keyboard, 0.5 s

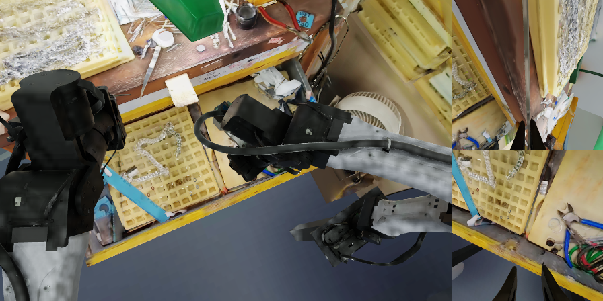R 33 599 165, -36 93 8, 71 22 67, 25. L -199 444 232, -14 61 78, -7 -79 60, 4. Camera 756, 1 95 30, 100 -1 0

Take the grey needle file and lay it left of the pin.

R> d12 f45 w3 e4 l10 L> a9 f19 w16 k1 q5 l2 x4
